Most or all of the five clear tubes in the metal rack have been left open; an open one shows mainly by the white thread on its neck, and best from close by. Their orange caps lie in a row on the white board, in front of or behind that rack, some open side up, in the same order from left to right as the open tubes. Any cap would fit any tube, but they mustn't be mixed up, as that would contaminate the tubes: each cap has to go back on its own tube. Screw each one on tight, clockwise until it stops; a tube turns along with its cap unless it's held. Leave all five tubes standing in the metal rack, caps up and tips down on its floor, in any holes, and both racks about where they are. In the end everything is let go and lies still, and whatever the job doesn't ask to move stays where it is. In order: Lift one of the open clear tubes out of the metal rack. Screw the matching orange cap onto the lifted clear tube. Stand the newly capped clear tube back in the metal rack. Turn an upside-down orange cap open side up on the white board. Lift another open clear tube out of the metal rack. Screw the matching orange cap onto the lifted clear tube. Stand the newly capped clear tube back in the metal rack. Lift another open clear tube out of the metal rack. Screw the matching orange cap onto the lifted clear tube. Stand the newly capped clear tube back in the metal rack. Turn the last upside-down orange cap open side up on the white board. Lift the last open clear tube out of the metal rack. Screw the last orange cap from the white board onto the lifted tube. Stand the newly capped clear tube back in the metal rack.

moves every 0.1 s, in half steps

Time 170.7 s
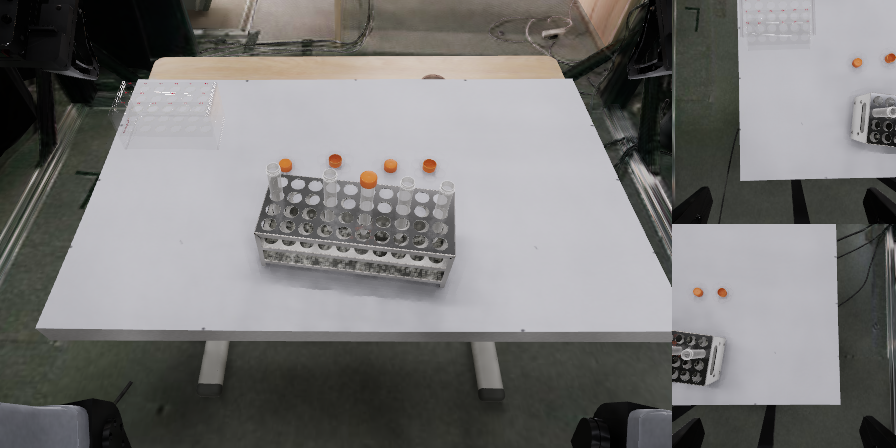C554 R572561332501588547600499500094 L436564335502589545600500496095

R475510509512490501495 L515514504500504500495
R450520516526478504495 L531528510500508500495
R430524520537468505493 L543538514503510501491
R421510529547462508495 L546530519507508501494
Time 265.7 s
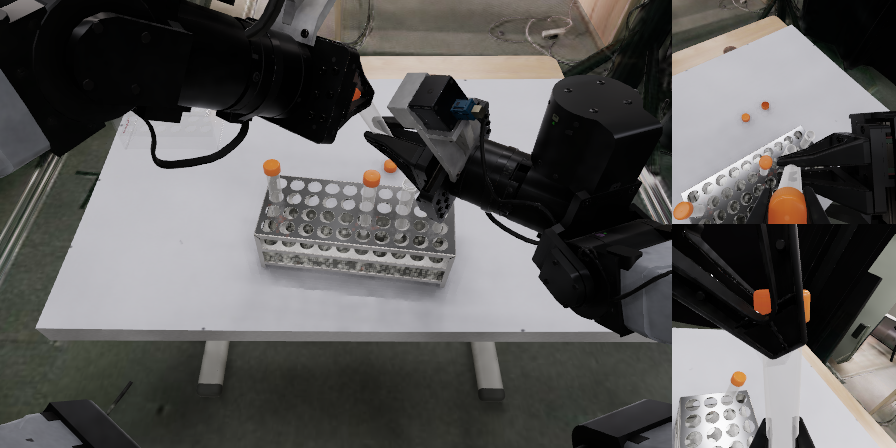C554 R507581336419510558550460577014 L505568332559559555575486435020

L498498501500500500488
L498498501500500500493
L498498501500500500493
R500500500501500502531 L500498500500500500493
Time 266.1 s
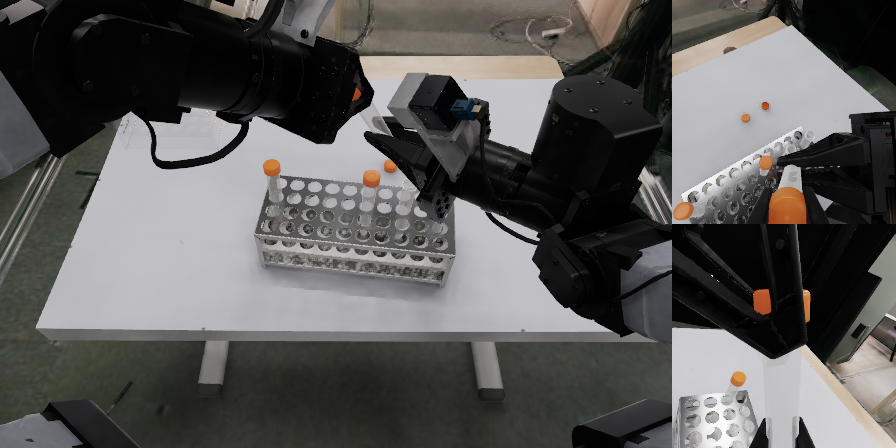C554 R507581336419510558550460577014 L505568332559559555575486435020

R500500500501500502531
R500500500501500502522
R500496500
R500494500
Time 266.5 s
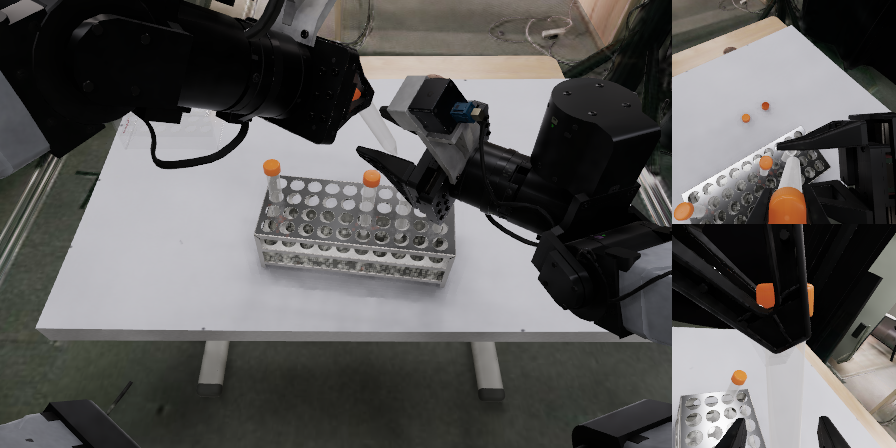C554 R507581336419510558550460577044 L505568332559559555574486435020

R500496500
hold
R506498495 L481508517494496507490
R515498489 L463520534488494516490
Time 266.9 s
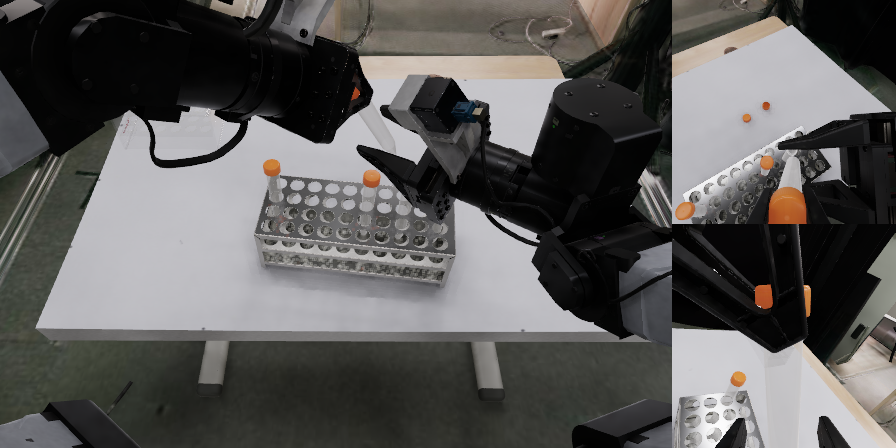C554 R508581336419509558551460576044 L504568333558560556575487436020

R519496485 L458536543481492526490
R522494479 L466558537473492534490
R519498478 L480578524469496538490
R516506477 L482582519469494538490
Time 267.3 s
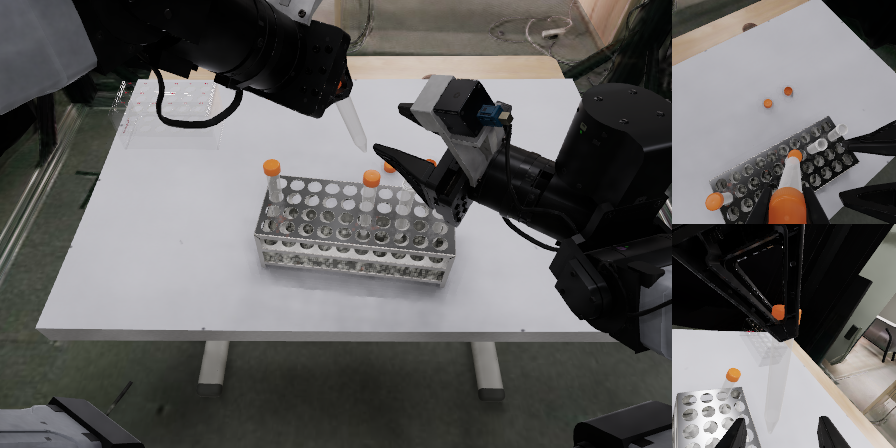C554 R512579334420507560553459575044 L501574341547572551579491440020

R509508481495496498500 L480568513475494533490
R506508484497496497500 L484560507481494526490
R505508487497496497500 L491548504486496522490
R506508489497496497500 L495544504487496519490
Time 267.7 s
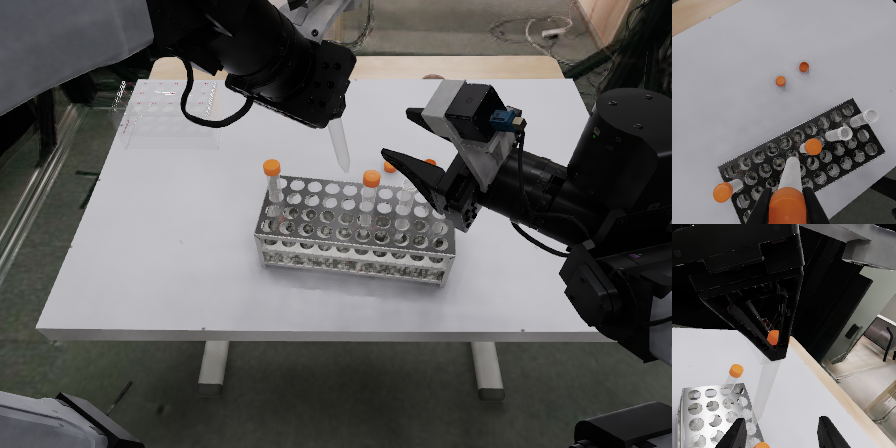C554 R513579333420507560553460575044 L499581343538580546581495442020

R503506488 L496542506488498518490
R501506488 L499538503489498516490
R501506488 L500534500489498514490
R502506490 L500530500490498513490
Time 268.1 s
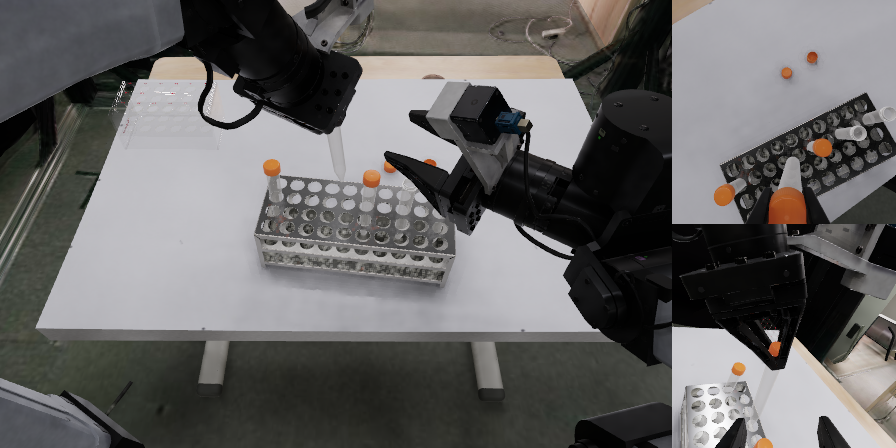C554 R514579332420508559552461576044 L499585344533584544582498443020

R502506490 L500530500490498511490
R502504490 L499532498490498511490
R501504493 L498526496491498510490
R501504493 L500520496492500508490
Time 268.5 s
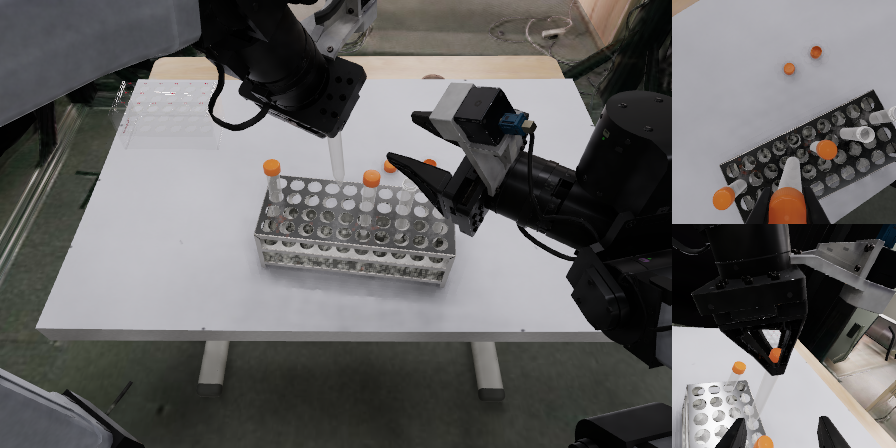C554 R515580332420508559552461576044 L499588345530585543583500444020

R499504494 L499516494492500508490
R499504494 L498514495494500505490
R499504494 L498516495492500506490
L498516495492500506490
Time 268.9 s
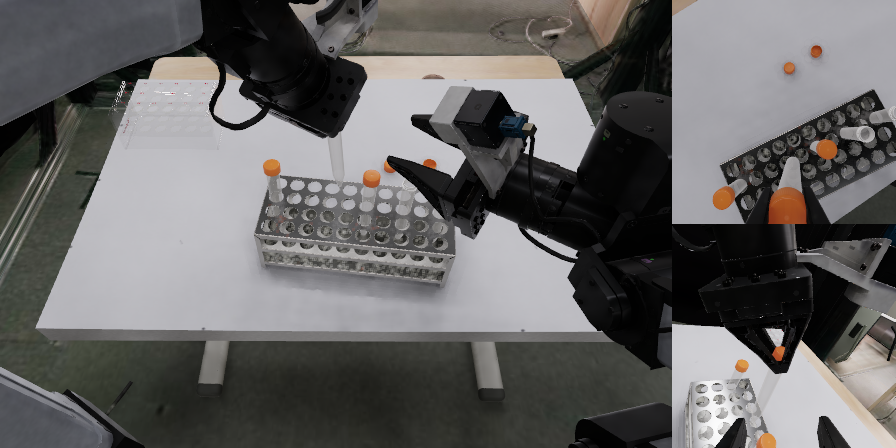C554 R515580331419509558551460576044 L499588345529586542583500444020

L498516495494500505490
L498510495
L498504496
hold
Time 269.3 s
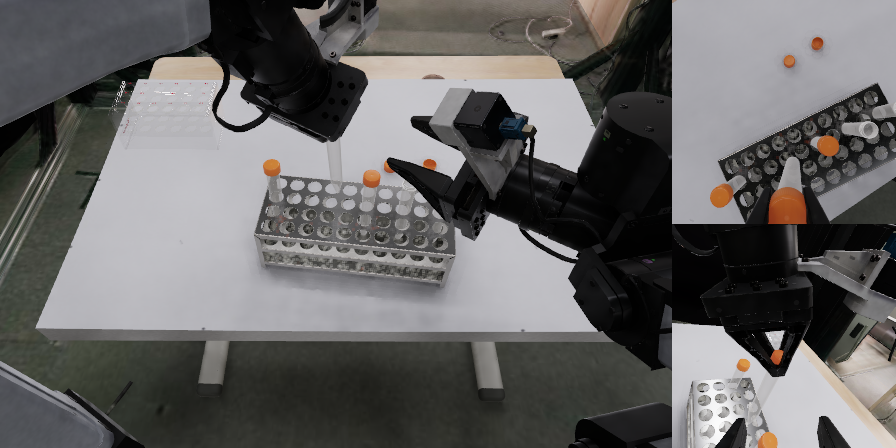C554 R515580331419509558551460577044 L499589345528587540583500444020

hold
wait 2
L501506502506500499490
L502512504512500497490
L502514504514500496490
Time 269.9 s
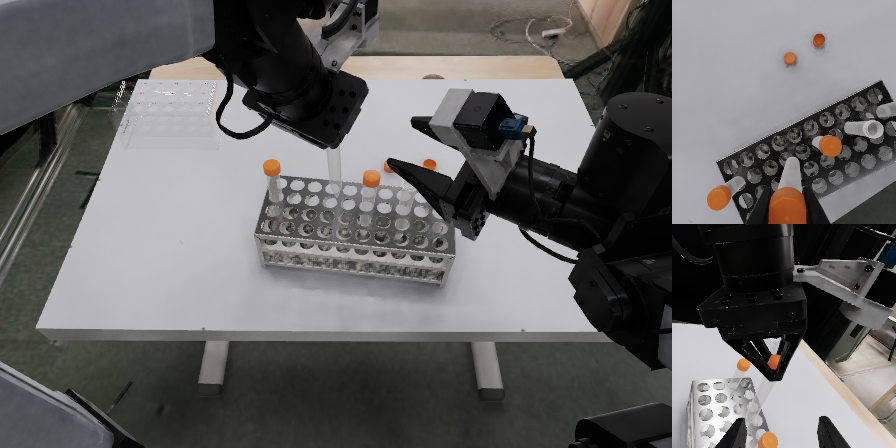C554 R515580331419509558551460577044 L499593344527588540582501443020

L502508504514498496490
L504494509515498494490
L504494509513500494490
L501500508510500493490
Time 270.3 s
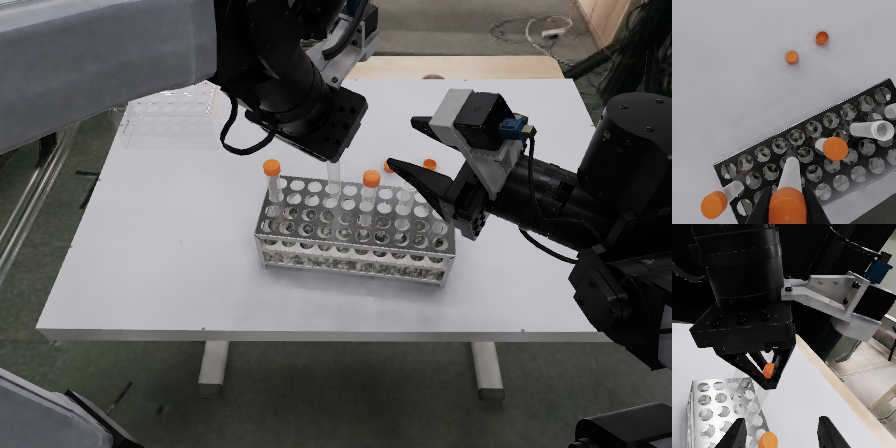C554 R515580331419509558551460577044 L499595344526587543582503444020

L501502506508500494490
L502504504508500494490
L502502504508500494490
L502502504508500494490
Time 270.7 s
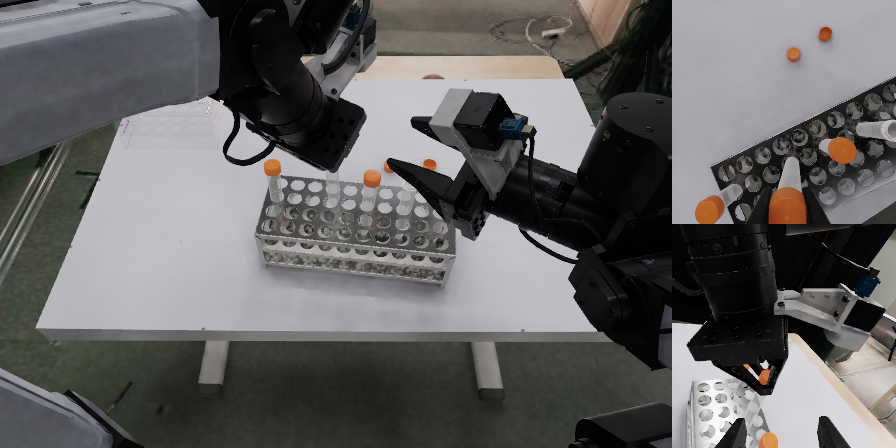C554 R515580331419509558551460577044 L499598344526586543583503444020

L502502505508500492490
L504502505508500492490
L503504503508500492490
L504504505508500492490
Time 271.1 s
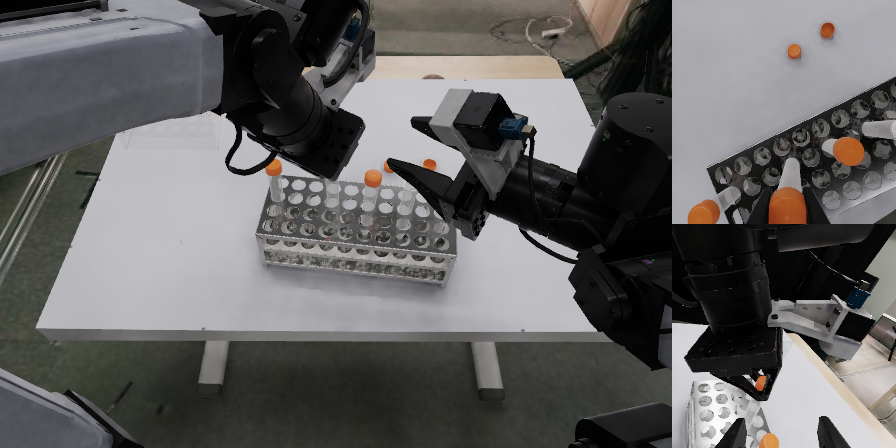C554 R515580331419509558551460577044 L499601344526586543583503444020

L504500505508500492490
L504498505506500493490
L504500505506500493490
L503504503506500493490
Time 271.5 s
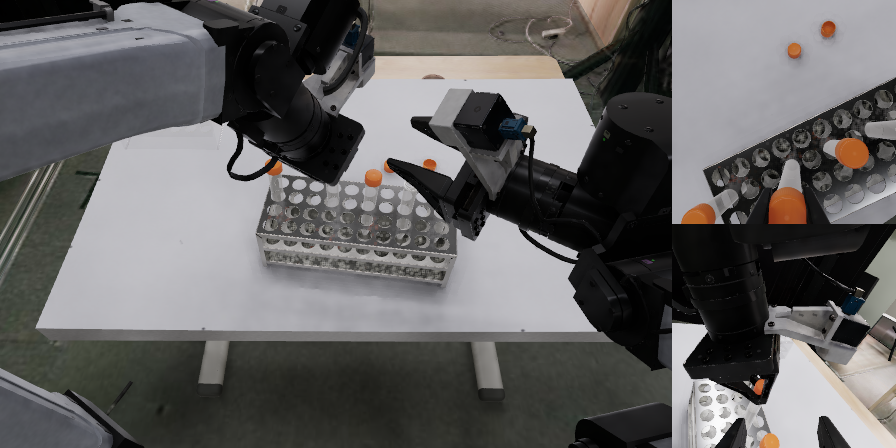C554 R515580331419509558551460577044 L499603344526586544583503444020

L503510503506500493490
L503508503506500493490
L504506505506500493490
L504506505506500493490
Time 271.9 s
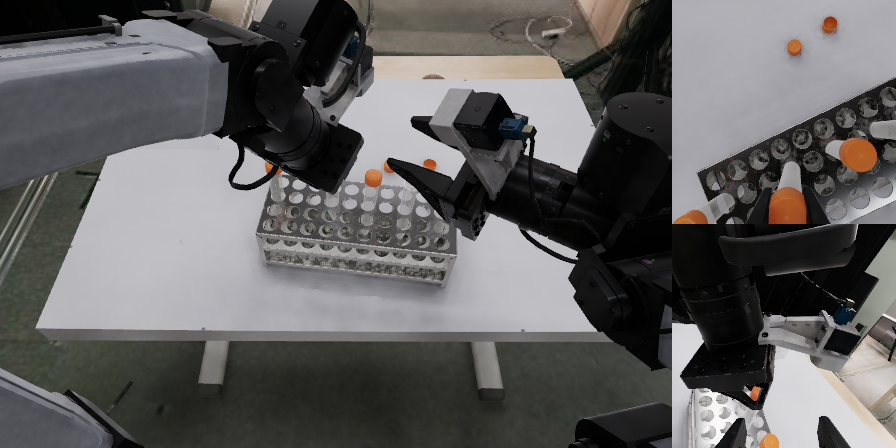C554 R515580331419509558551460577044 L499605344526586544583503444020

L504508505504500494490
L503512503504500494490
L503514503504500494490
L503514503505500496490
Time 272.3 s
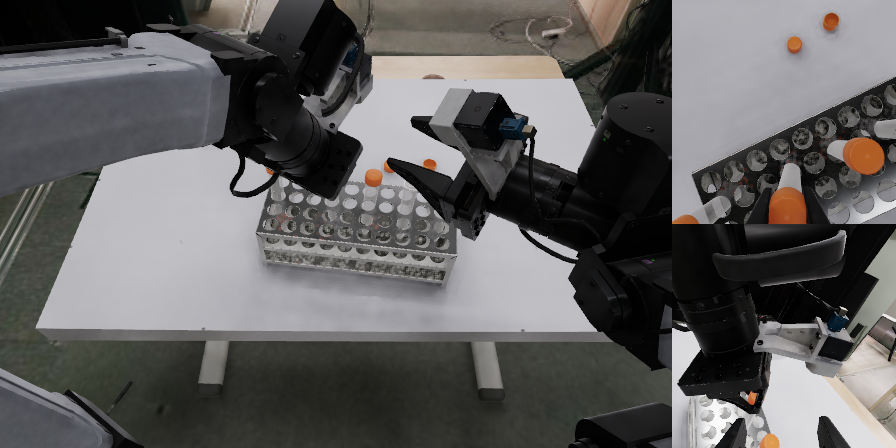C554 R515580331419509558551460577044 L499607344527586544583503444020

L504512505505500496490
L504506505505500496490
L504504505
L504502505
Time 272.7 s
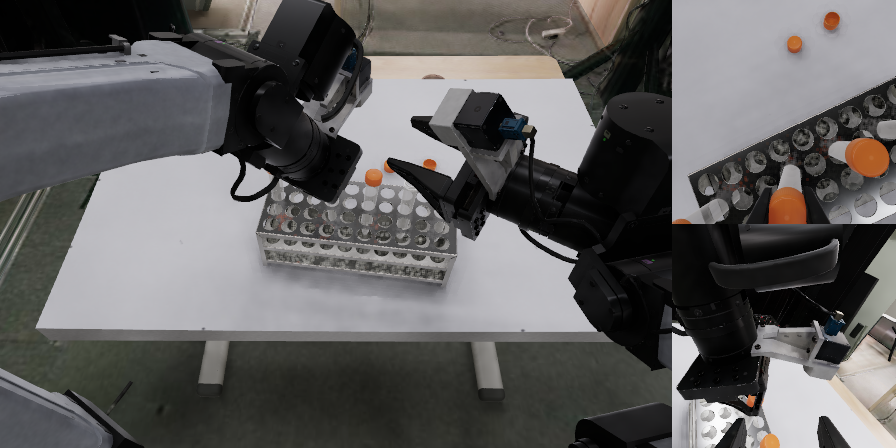C554 R515580331419509558551460577044 L499609344527585545583503444020

L504502505
L503502503
L503502503
L503502503
L503498503
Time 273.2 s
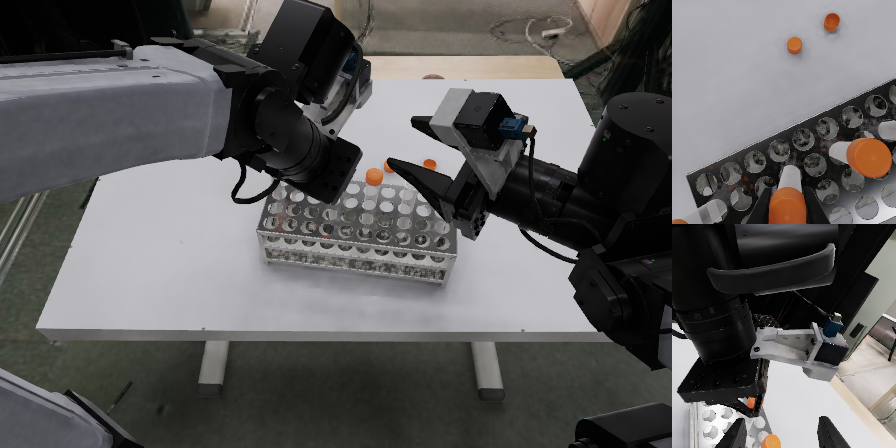C554 R515580331419509558551460577044 L499609344527585546583503444020

L501498502
L500498500
hold
hold
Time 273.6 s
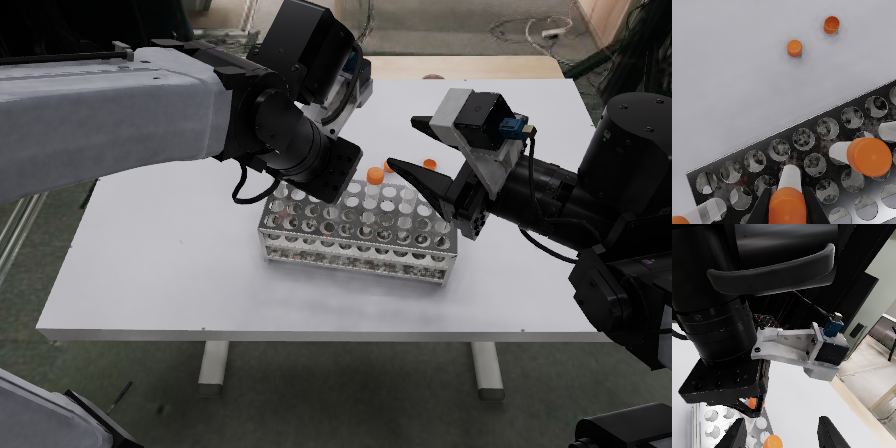C554 R515580331419509558551460577044 L499609345528584546583504444020

hold
L500498500499500498516
L500498500499500498516
L500498500500500500512
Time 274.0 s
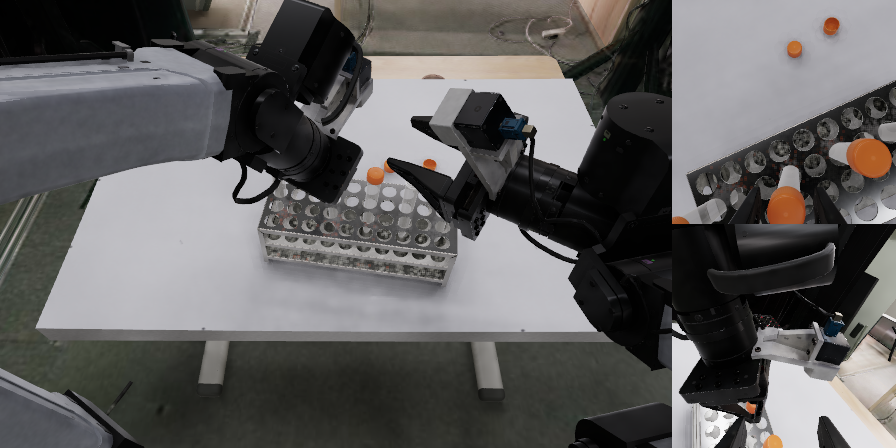C554 R515580331419509558551460577044 L499609345528584547583504444034

hold
hold
hold
R502506504486506502500 L497474499
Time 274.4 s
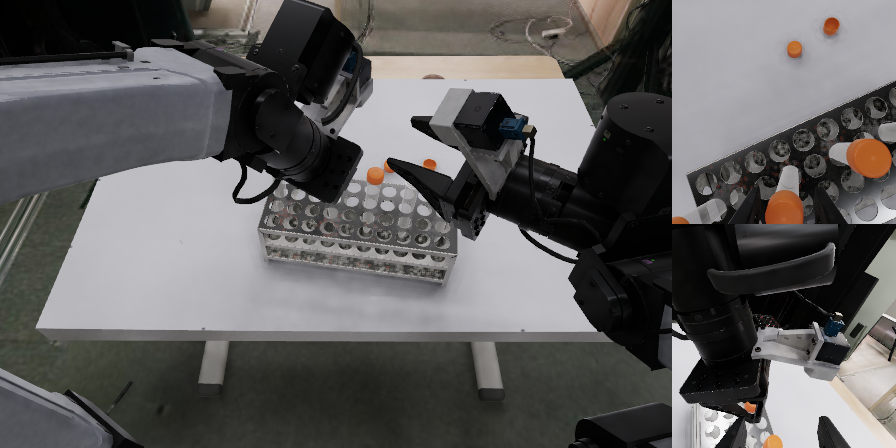C554 R515580331419509558551461577044 L499609345528584546583504444034

R503512507470512502500 L497448499501500497500
R504518509458518503500 L498438495513506490500
R505518511451520504500 L499436492525512482500
R506518513449524503500 L496456486531516482500
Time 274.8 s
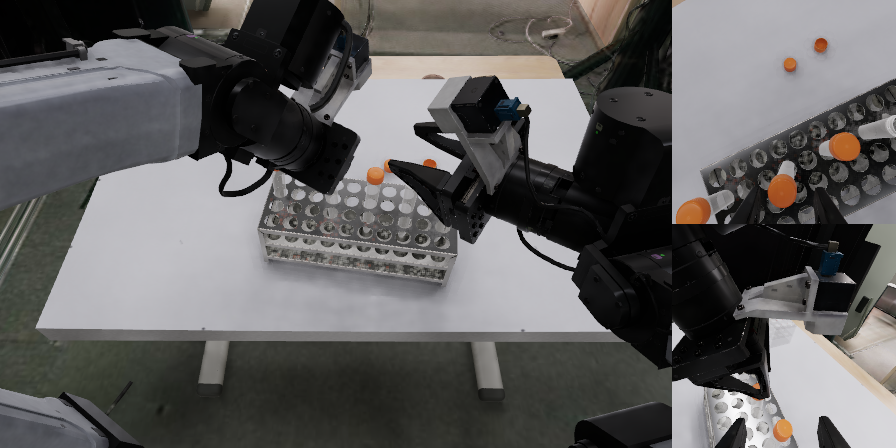C554 R516583332424518562558475578044 L499601343534579551581503442034

R506520513448526501500 L496474491533516481500
R508524512447526499500 L502480499538518481500
R509526511447528499500 L506474504541518479500
R509528511446530498496 L510464507548518479505
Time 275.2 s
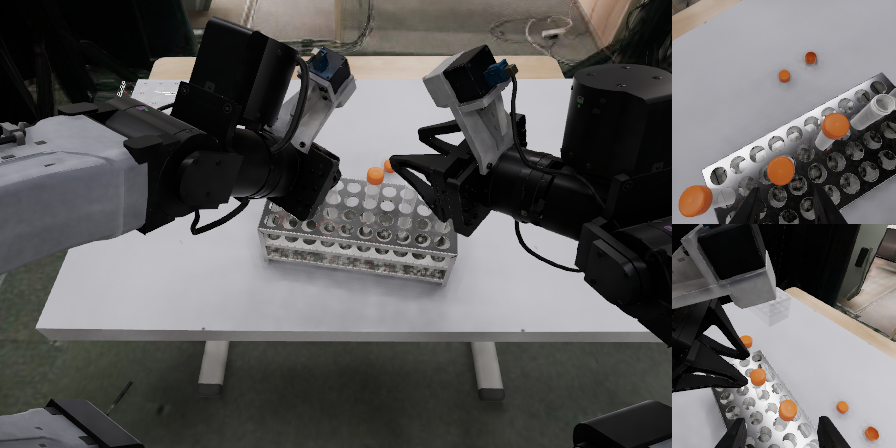C554 R517585334431531565567492574044 L497601340542570558578505437034

R509532509447530495500 L510458507550518480505
R509530509449532494500 L510456507552518479500
R513530510450532491500 L508454508553518481500
R513528510452534491500 L508452508554518483500
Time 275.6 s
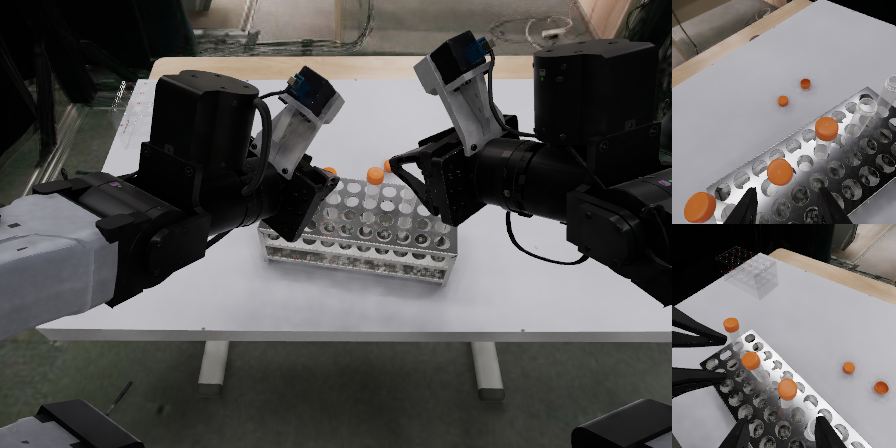C554 R518590336443551564578509562041 L496600338553551568573512433039

R514528507455536487500 L507448506554518485500
R513528505457536486500 L508446503556516484500
R513528505458538484500 L506446499557516486500
R517528508461540480495 L506446499560514487505
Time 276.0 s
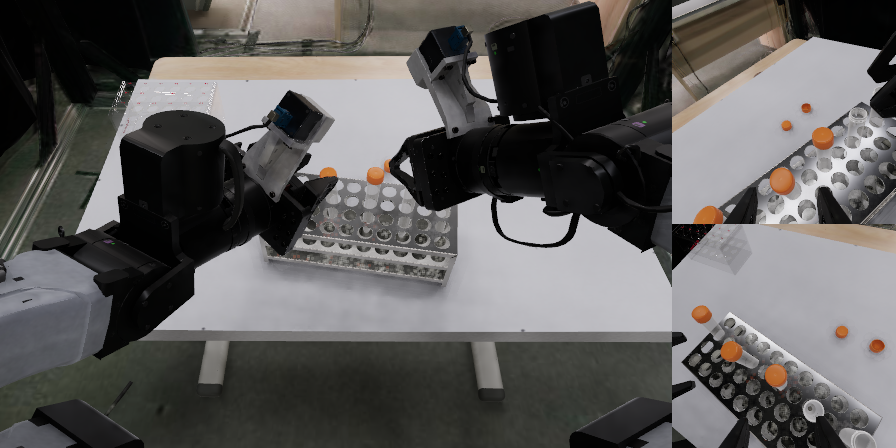C554 R519594338455565561587515548041 L496598337560535572570521432039

R518528507463540477495 L504442498560514487505
R519526504468538477500 L504442498558512487500
R521522502472534477500 L504446498552510490500
R518518501478530479500 L503450497549510491500
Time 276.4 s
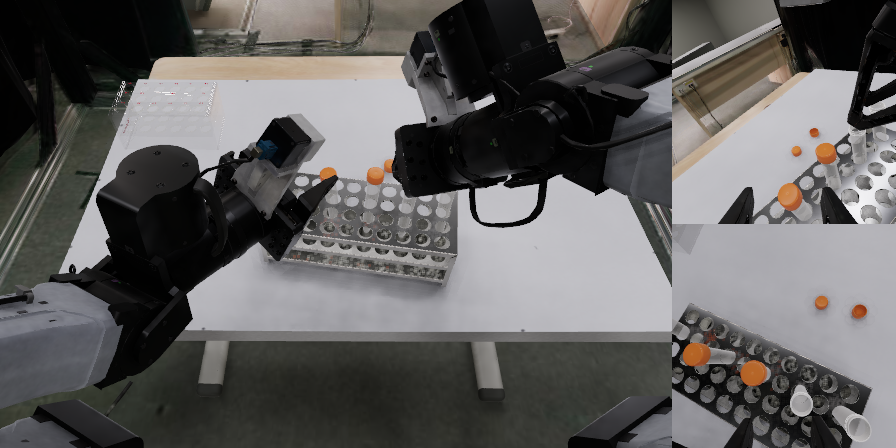C554 R520599340475580554595512527036 L496594337566513574567534434043

R516514502481528478500 L500452496545508493500
R514514502483526477500 L499456494543506494500
R514514502485526476500 L500458491543506494500
R513510501489520481500 L499464494534506494500
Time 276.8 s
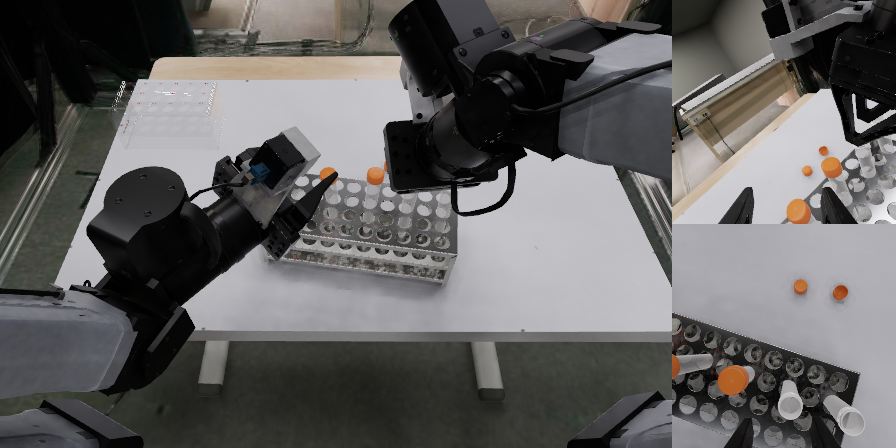C554 R522602341489586550599504515036 L496592336568501573566543438043

R513504499494514485500 L498468496526504495500
R510496498496508491500 L498468496520502496500
R504492500498504495500 L499478498513502499500
R500492500 L499492498506500499500
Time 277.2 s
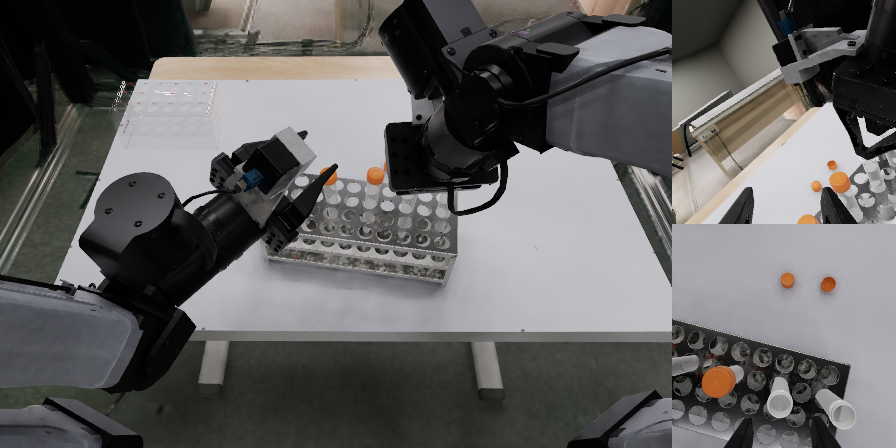C554 R523602340494587549600502510036 L496588336569493572566546441043

R498494501
hold
hold
L498504501
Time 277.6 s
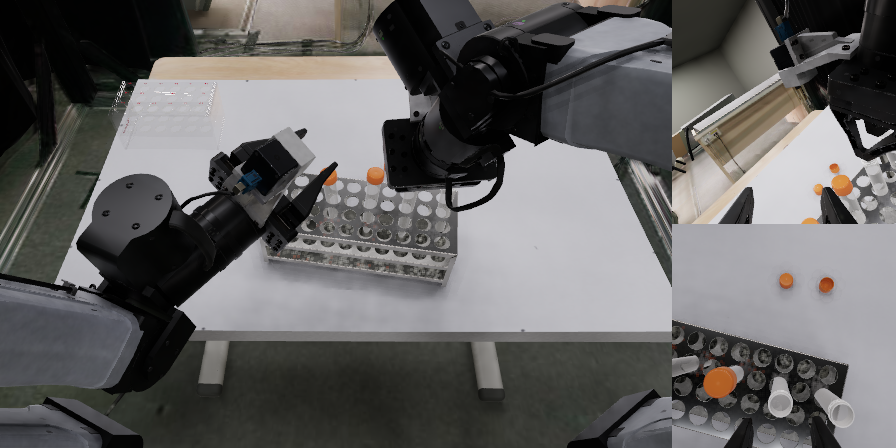C554 R523602340495587548600500510036 L496587335569491572566547442043

L498504501
hold
hold
R494510511
